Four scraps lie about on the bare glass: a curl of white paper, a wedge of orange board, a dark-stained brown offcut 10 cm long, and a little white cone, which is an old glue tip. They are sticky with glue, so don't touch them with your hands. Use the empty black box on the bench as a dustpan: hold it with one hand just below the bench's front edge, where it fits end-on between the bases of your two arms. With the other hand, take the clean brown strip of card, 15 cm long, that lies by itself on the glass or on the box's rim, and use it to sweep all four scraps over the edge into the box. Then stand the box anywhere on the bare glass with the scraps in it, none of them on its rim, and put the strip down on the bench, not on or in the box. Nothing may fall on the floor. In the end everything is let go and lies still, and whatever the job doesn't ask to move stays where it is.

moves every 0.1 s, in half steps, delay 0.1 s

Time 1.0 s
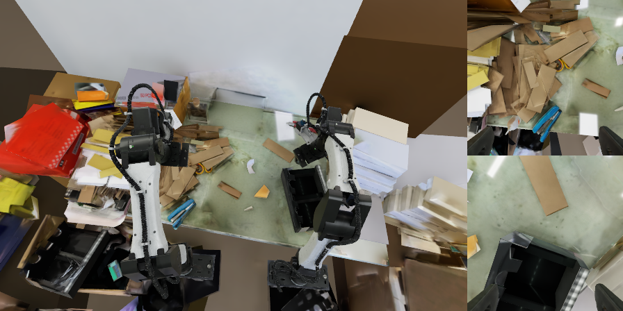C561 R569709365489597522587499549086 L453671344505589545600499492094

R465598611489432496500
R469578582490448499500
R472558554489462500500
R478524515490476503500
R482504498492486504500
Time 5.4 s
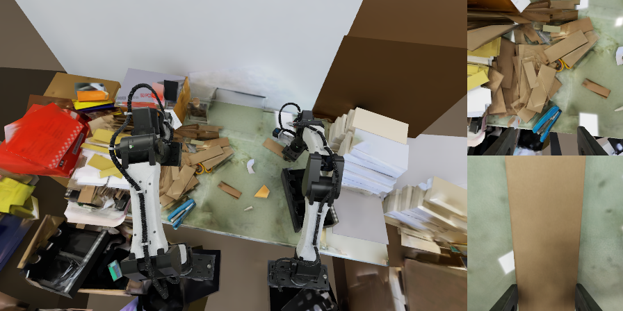C561 R562743385485598512562500578050 L453671344505589545600499492051

R498492487492500499493 L502500501501498498484
R498478480489500500494 L504498501
R498442476489500500504 L525506507500492481500
R497406473487500500500 L547512510501488466500
R497372480491502501500 L593530518497482437500
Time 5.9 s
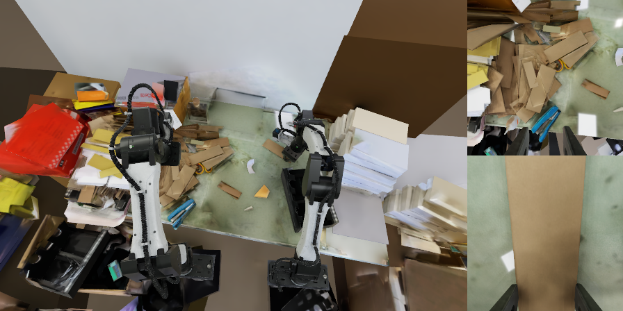C561 R562741384484598508562503578049 L453672345506589545600496494031

R493352483495504502500 L631544521494478415500
R472364458490514509500 L657546524495476401500
R449380435485522518500 L667538526498474393500
R414404395475532527500 L668526530499472389500
R389404378475540536500 L666518534500472387500
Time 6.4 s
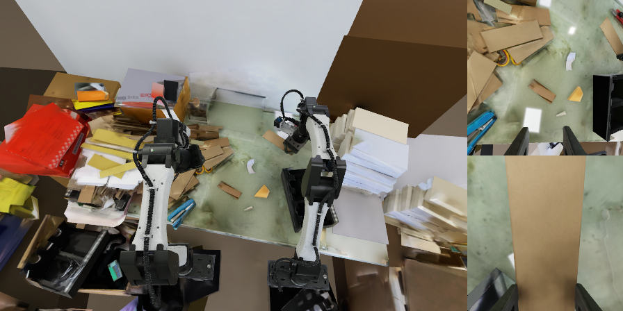C561 R558724382481598506565508575049 L477687347540582540587452511031

R376406358471546539500 L658516533501474394500
R374412360471548541500 L652514531502478399500
R383422365471546539500 L630506534507484422500
R389430371472544537500 L611500540510490442500
R416440402481532529500 L590492547513494464500
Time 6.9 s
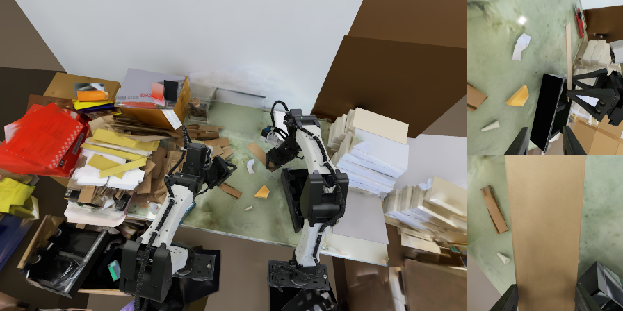C561 R535714355461592492575536556049 L504703347570558542551418528031

R439448432491524520500 L576506544509498480500
R468458470497516514500 L552510533508500490500
R484466486501512509500 L536508524506500494500
R493468495504510506500 L519500517506498496500
R495470496505508504500 L511494512506498496500
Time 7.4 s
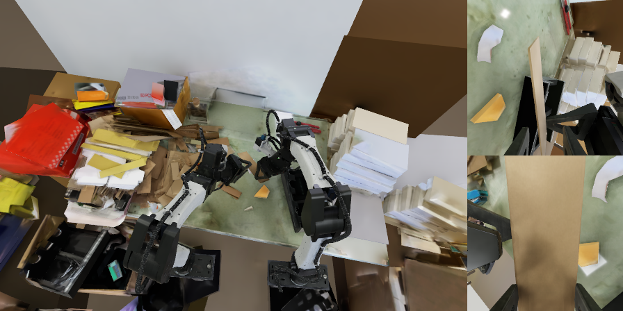C561 R526711345453587489576547545049 L516707352576550542542414527031

R498470495505506504500 L506492508505498498500
R498468495505504504500 L504494506
R498472495505504504500 L504496506
R499480496 L504496506
R499490496 L505496504
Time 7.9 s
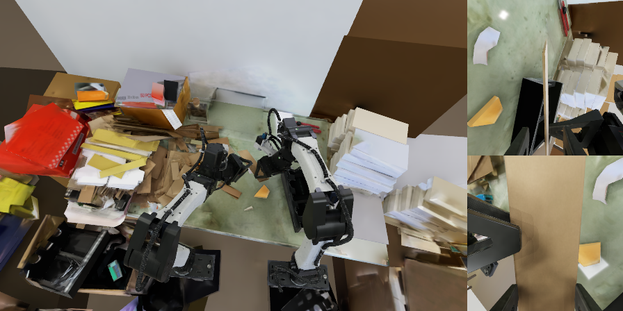C561 R526708344451587492576547544049 L516706353576549543542413527031

hold
hold
hold
hold
hold
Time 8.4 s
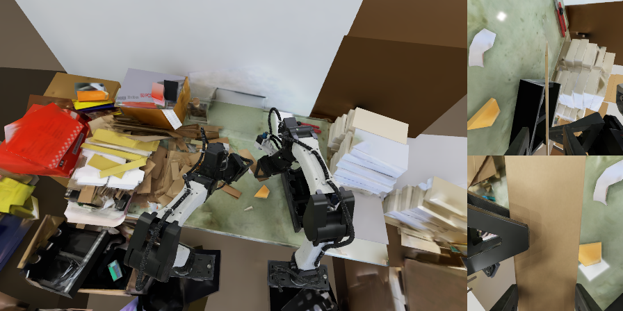C561 R525707344450586493576548544049 L517706354576548544541412525031

hold
hold
hold
hold
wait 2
L498502499500500500470
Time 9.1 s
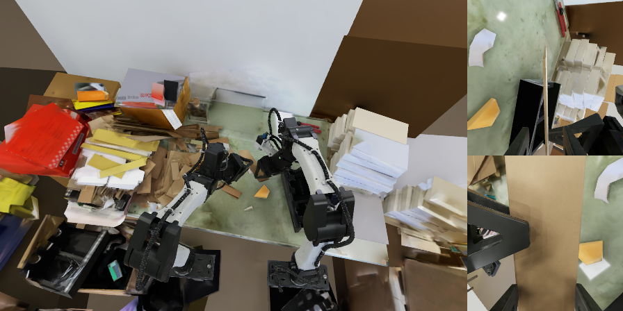C561 R526707344450586492576548543049 L517706354576548544541412525031

L498502499500500500470
L498502499500500500488
hold
hold
hold
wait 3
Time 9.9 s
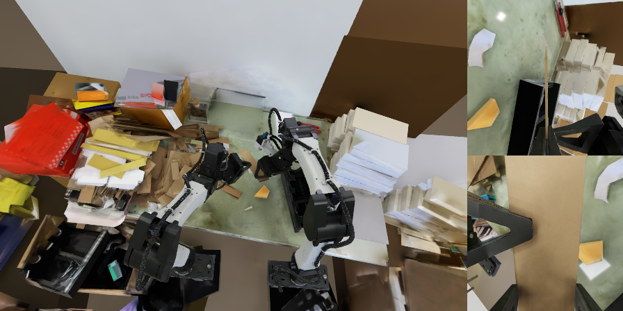C561 R526707344450586492576548543049 L517706354576548544541412525001

hold
R502500501501498498514
R503500499501498498513 L501502498
R515494488501492498508 L499504497499504502499
R526486480501488496500 L498504499501506503499
R556484463510470489500 L489508502504518512499
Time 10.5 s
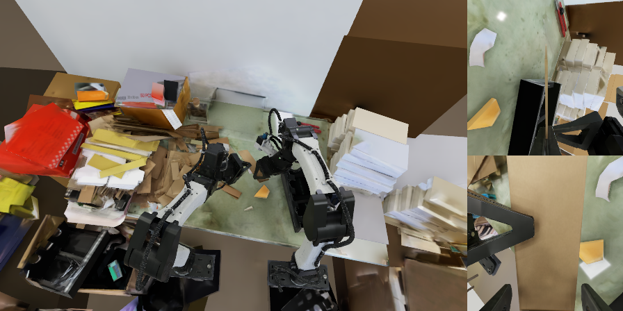C561 R526707343450586491576548544062 L517706354576548544541412525001

R583484451519454483500 L479512505506532519499
R612492436528432474500 L468500506513554534499
R627506422530414468500 L466478501523576544499
R635524408526404463500 L468464489530592553499
R637532407523398459500 L467468473528600559499
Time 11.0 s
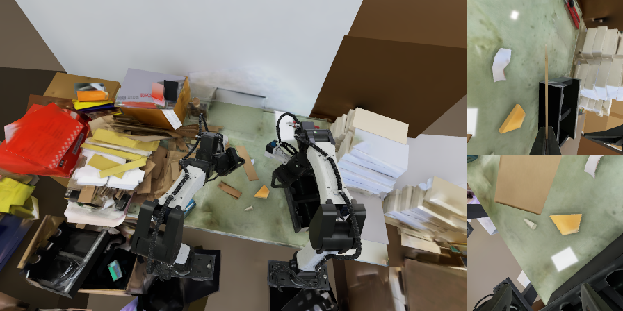C561 R542705335463592491564533570062 L511707359573560532562421506001

R637532408523398459500 L467478463522604563499
R635528412525396460500 L462484459519602566499
R629526418524404462500 L457486459519600571499
R621526428524410462500 L456486457519598572499
R593524448519434471500 L459482460520598575499
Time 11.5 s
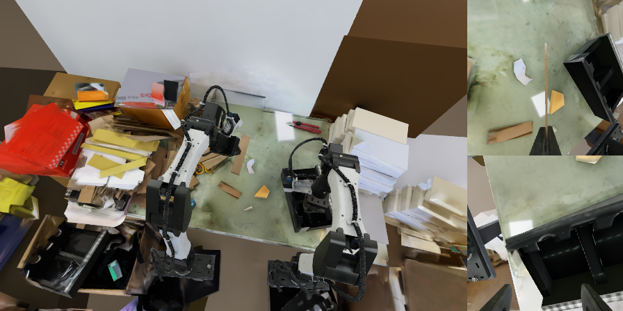C561 R566709317488599493524510597062 L507699363557581511574455450001

R568520463512456477500 L463482461520598575499
R542516483507472486500 L465482462524594576499
R525514494503482491500 L463482466528592576499
R515512499501488492500 L463484466527586573499
R511512498500492494500 L468482472528580570499
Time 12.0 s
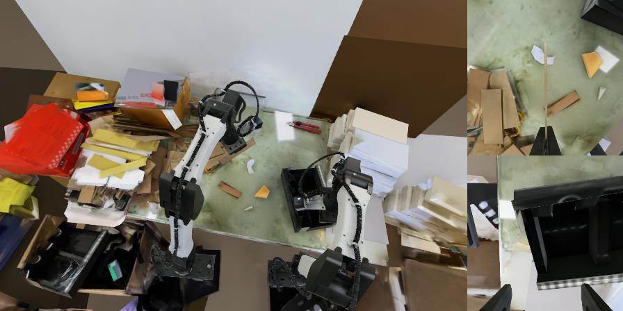C561 R575710311497600499503501600062 L505694362524597510541499409001

R511510498500496494500 L473486474519560554499
R510510495498496493500 L480484474512542538499
R510508497 L479482476505522523499
R507504498 L479482476501512515499
R504502499 L479482476499506510499
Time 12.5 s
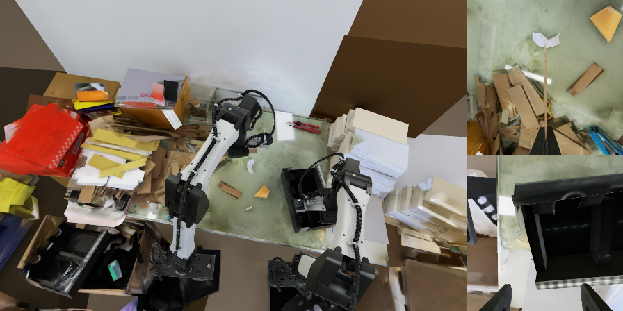C561 R576712310499600498501502600062 L505694361505598518508517402001

L482484474497502508499
L484482473495502507499
L484484473496500505499
L487482476
L492484482
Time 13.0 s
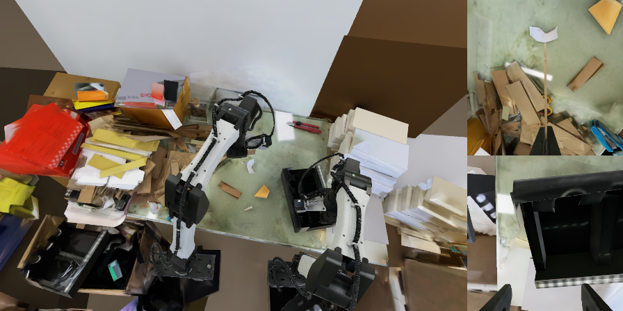C561 R577712310501600499500501600062 L503694359502599517506517402001

L494488487
L498496495
hold
L501502503
L503502503
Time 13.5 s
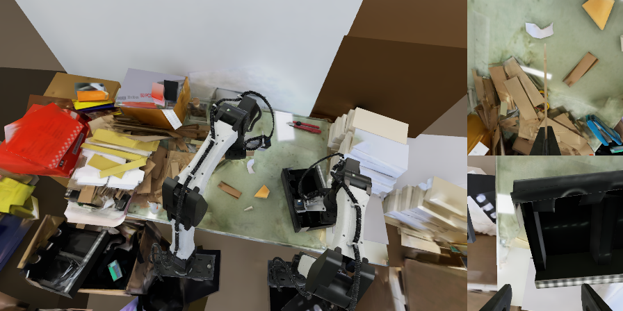C561 R577712310501600499500501600062 L502692357501599517506517402001

L503502503
L503502503
L503502503
L503502503
L503502503
L501502503
R501510503502498501500 L501502504
R502522505504496499500 L501502504
R500550500507494498500 L501502503
R501570498510492497500 L501502503
R499584497510490497500 L501502504
R503586503510488497500 L501502503
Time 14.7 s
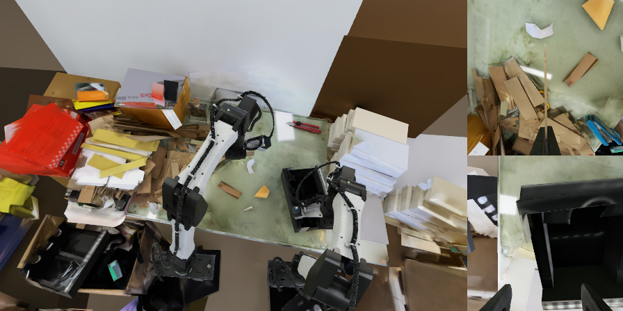C561 R576721307500600497499503600062 L502692357501599517506517402001

R505576510510490497500
R505564515510492497500 L501502504
R505546517507494498500
R504534512504496499500
R502520511
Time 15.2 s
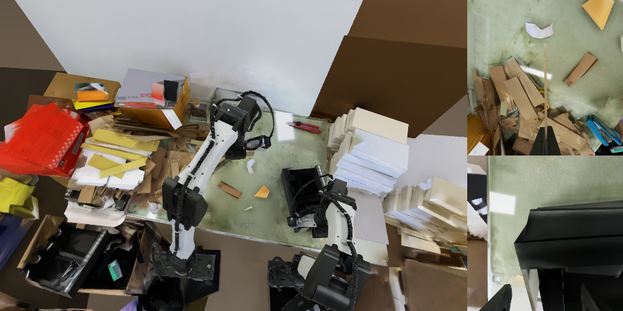C561 R575735304500600498496502600062 L502692357501599517506517402001

R501512509
R501506509
R500506506
R499506504
R499506504
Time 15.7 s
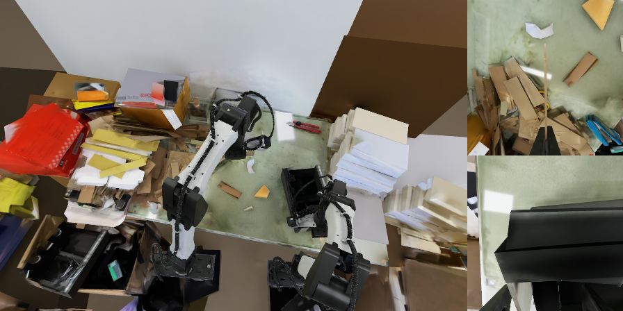C561 R575736305501600499496501600062 L502692357501599517506517402001

R499504504
R499502504
hold
hold
hold
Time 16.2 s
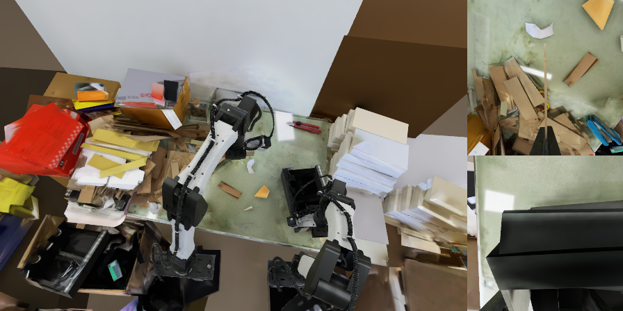C561 R575737305500600498495502600062 L502692357501599517506517402001

R501500503500500500460
R506500502502502501460
R504498501499502502460
R503498499499502502477
R499486491497506501483
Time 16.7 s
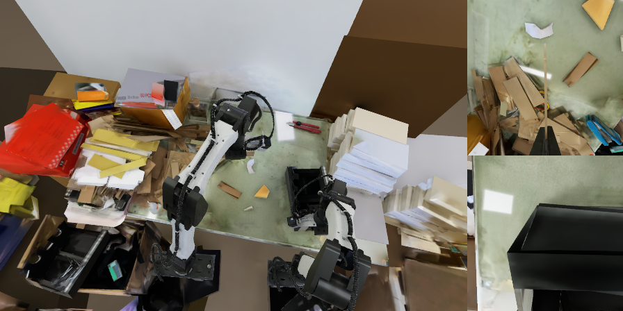C561 R576737306500600499494501600017 L502692357501599516506516402001

R496474488495510502483
R476450496493516502483
R456428504493522502490
R415420523498526499490
R386422534503530497490
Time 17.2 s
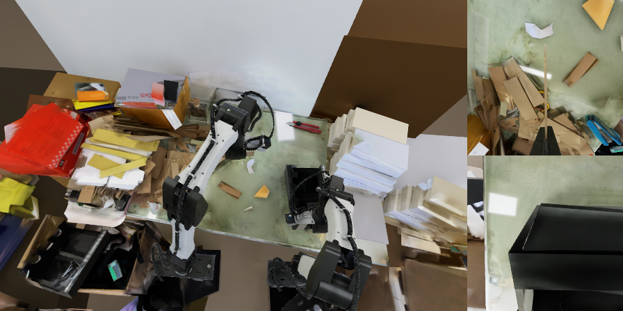C561 R572732307499600496496504600017 L502692357501599516506516402001

R361440521505536498490
R353454503504542499490
R351468479504546499490
R348474469506546500490
R354480450506542502490
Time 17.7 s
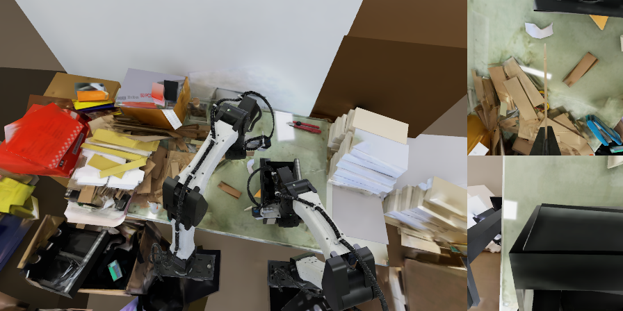C561 R542726308501600497499503600017 L502692357501599516506516402001

R359486437506540502490
R372490418505536504490
R378492408505534504490
R402490393506534506490
R421490381508534507490
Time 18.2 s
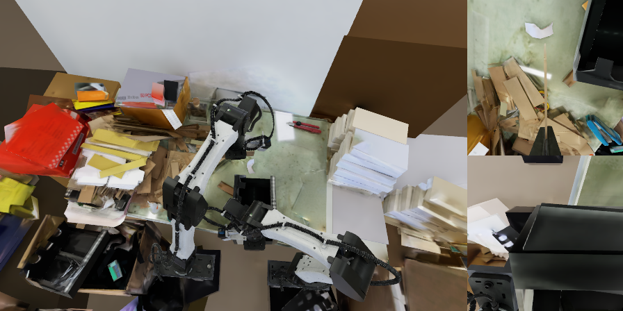C561 R517727289505600496502504600017 L502692357501599516506516402001

R446488366507532509490
R462488355507532509490
R471490348505530510490
R474490346503528510490
R473494356502524511490 L501498503
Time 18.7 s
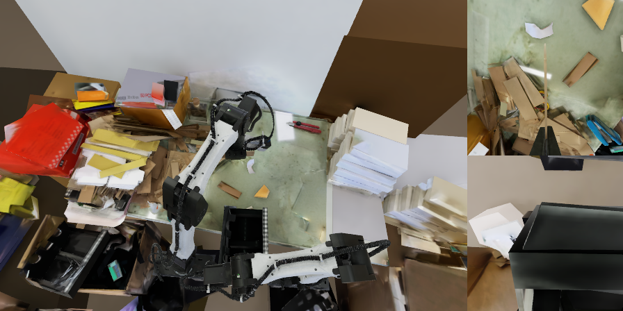C561 R509727257505600498502501600017 L502692357501599516506516402001

R464496362500520511490 L504498508504498499499
R462506393499518515490 L514510496509496499499
R461518418497514514490 L522522487515494499499
R467532456497512514490 L542550447520494498499
R469544474497510514490 L557556416529494496499
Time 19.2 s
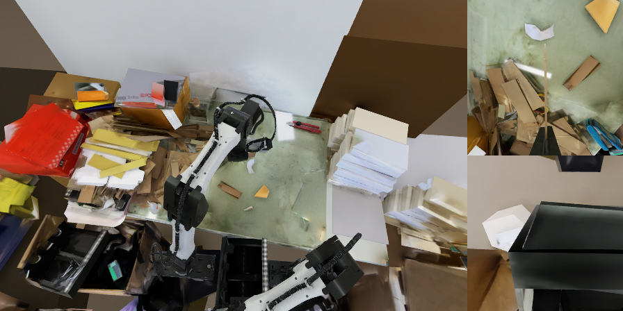C561 R507731235504600499502501600017 L504697356499599517507517402001

R473562486497508514490 L568560397536496494499
R481580493499508510490 L575564397538496490499
R481600493499506510490 L564572421534498489499
R476610491498506512490 L551580442527498489499
R476612491498506512490 L528580474521496488499
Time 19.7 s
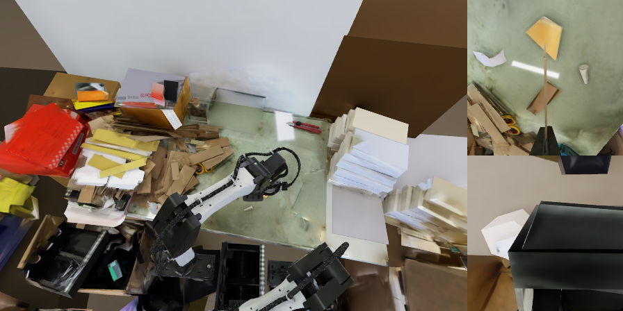C561 R506747233503600498504501600017 L517716331497596528500528404001

R476610491498506512490 L517576493517496489499
R485586499498508512490 L509566503512496489499
R497566509499510510490 L506564502509496493499
R511530534501512509490 L501556498508498496499
R521510554502514505490 L496550492
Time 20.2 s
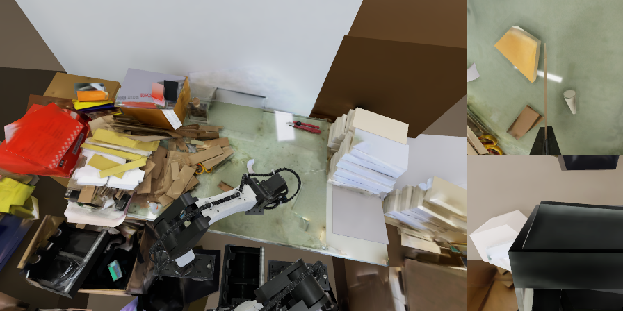C561 R509767235504600499504501600017 L518731328499595532502532405001

R519492572502512505490 L496534492504500501499
R509478577502508507490 L496524494
R492476559500504511490 L493516495
R488480545501502509490 L491514495
R492488527502498505490 L490512492
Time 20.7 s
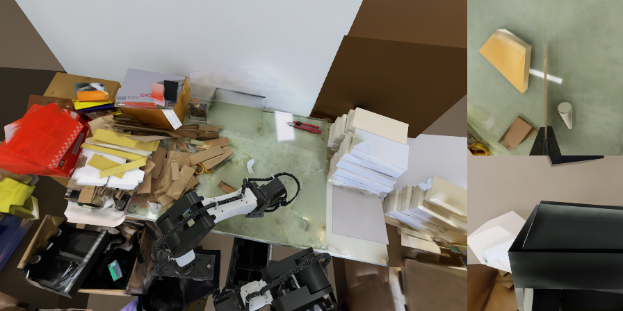C561 R513766248503600498514501599017 L519735327499594533503533406001

R497490516 L490512492
R497490509 L488512492
R497490508 L487512493
R497490508 L489508494
R497490508 L491506495
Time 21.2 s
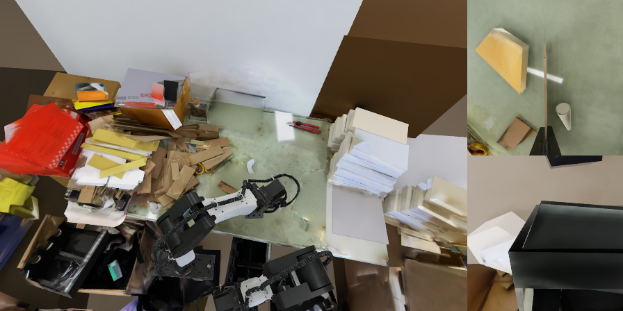C561 R512766249503600498512502599017 L519736327499594534503534406001

R499492508 L491506495
R504496508 L491506497
R507500509 L491506497
R506500508 L491506497
R504500508 L493506495
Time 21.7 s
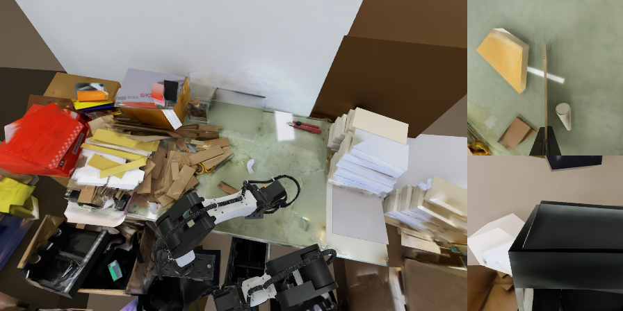C561 R512765249501600498512502599017 L519736327499594535503535406001

L493506495
L492506497
L492506497
L491506497
L493506495
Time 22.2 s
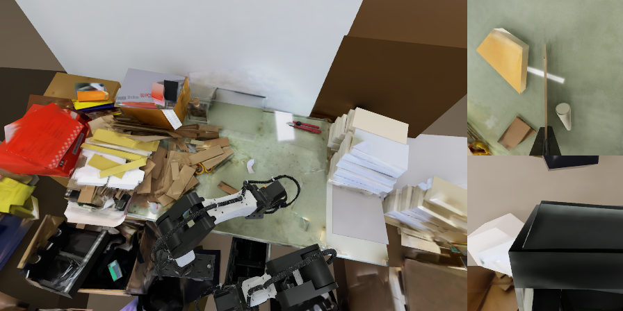C561 R512765250502600499512500599017 L519736327499594535503535406001

L492502493
L488500492495498502499
L489498477495496502499
L489494464495492502499
L492494438496496501499
L494494415496504501499
L491492406493520502499
L490492409490532503499
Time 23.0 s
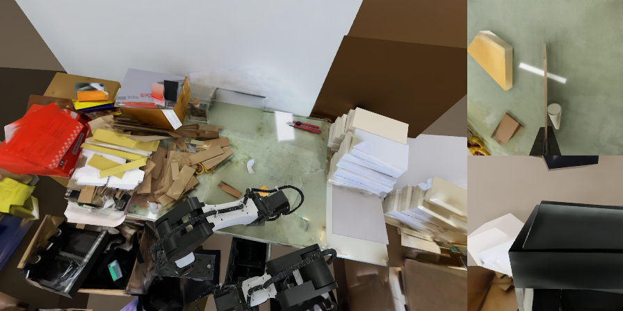C561 R512765250502600500512500599017 L520736320499592538501538408001

L486492433491530501499
L485492452491526501499
L489492471491518501499
L494492481491512501499
L497492484491510501499
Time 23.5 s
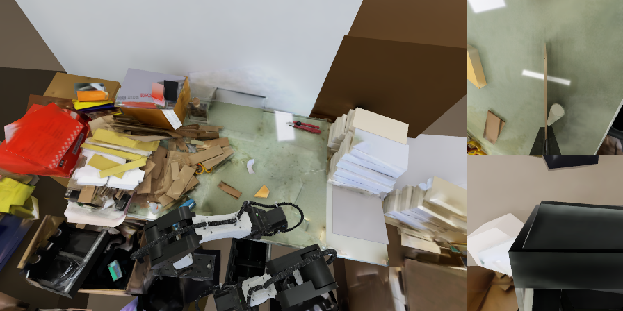C561 R512765250502600500512500599017 L518736311503593537490538408001

L497492484491510501499
L497492484492508499499
L497492484492508499499
L496492486494506500499
L497494490
